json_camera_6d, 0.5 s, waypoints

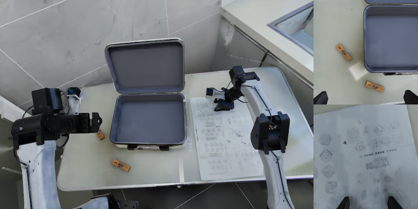R 309 6 950, -37 44 82, 16 -83 53, 48. L -253 62 670, 16 2 99, 99 -3 -16, 95. Camera 874, -14 -50 -85
{"right": {"position": [0.309, 0.006, 0.950], "rotation": [-0.913, -0.330, -0.240, 0.163, -0.834, 0.527], "gripper": 0.048}, "left": {"position": [-0.253, 0.062, 0.670], "rotation": [-0.021, -0.999, 0.026, 0.987, -0.025, -0.160], "gripper": 0.095}}

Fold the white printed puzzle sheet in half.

{"right": {"position": [0.305, -0.044, 0.981], "rotation": [-0.821, -0.468, -0.327, 0.315, -0.849, 0.423], "gripper": 0.048}, "left": {"position": [-0.253, 0.061, 0.670], "rotation": [-0.021, -0.999, 0.026, 0.987, -0.025, -0.160], "gripper": 0.095}}
